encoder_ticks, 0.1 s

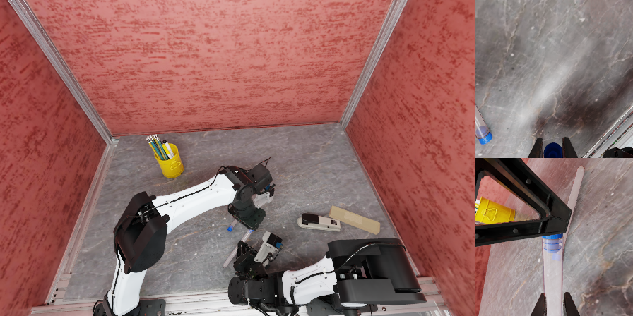R joints 86 94 24 18 57 105, 164 -33 62, 87 28 -41, -16 -62 -77, 14. L joints -53 121 99 -62 14 -8, 216 -71 89, -15 -23 -96, -71 -65 27, 16. Camera -72 -15 816, 62 -3 -79, -6 -100 -2
3027,3113,2326,2248,2697,3240,14,1441,3420,3176,1344,2213,1958,16

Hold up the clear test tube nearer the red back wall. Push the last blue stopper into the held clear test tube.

3026,3111,2326,2247,2697,3240,0,1441,3419,3173,1341,2213,1958,35
